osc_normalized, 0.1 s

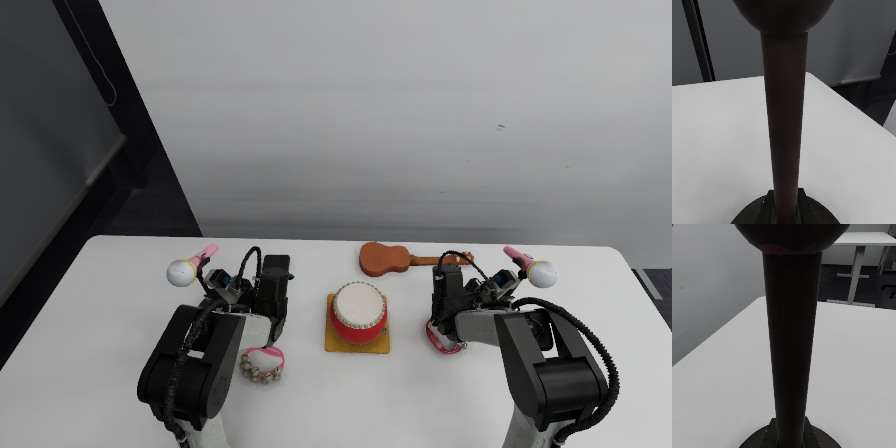R 388 -350 116, 34 -93 -17, -94 -34 -2, 11. L 368 350 122, 34 93 -14, 94 -34 3, 11. Camera -50 38 840, 67 2 -74, 3 -100 0

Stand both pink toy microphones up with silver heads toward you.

[0.007, -0.005, -0.027, 0.011, -0.014, 0.001, 1.00, 0.001, 0.000, -0.033, -0.005, -0.005, 0.000, 1.00]
